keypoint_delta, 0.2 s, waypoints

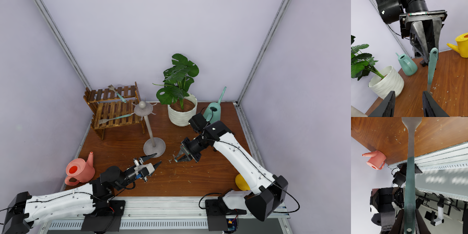R 5 629 263, -70 68 -22, 63 43 -65, 15. L -89 630 263, 83 -2 55, 48 53 -70, 39. Camera 892, -1 78 62, 100 1 0

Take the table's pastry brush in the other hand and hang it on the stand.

R491474508485473491463463509 L500497500498496503502500497
